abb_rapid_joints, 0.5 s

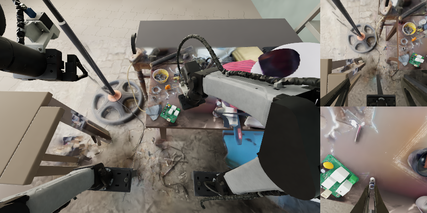R joints 20 102 65 -44 1 1, 325 -113 39, 15 5 -99, 33 -94 0, 10. L joints 12 78 99 -83 6 11, 282 273 308, 49 0 -87, -1 -100 -1, 93. Camera 54 -11 559, 45 5 -89, 4 -100 -4
T_ROB_R: MoveAbsJ [20.4,101.7,65.3,-44.3,0.6,0.8], vmax, fine, tool0;
T_ROB_R: g_MoveTo 10.4;
T_ROB_L: MoveAbsJ [12.0,77.6,99.0,-82.8,5.7,11.1], vmax, fine, tool0;
T_ROB_L: g_MoveTo 93.2;

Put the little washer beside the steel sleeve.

T_ROB_R: MoveAbsJ [20.1,103.0,64.6,-43.8,0.6,0.6], vmax, fine, tool0;
T_ROB_R: g_MoveTo 6.5;
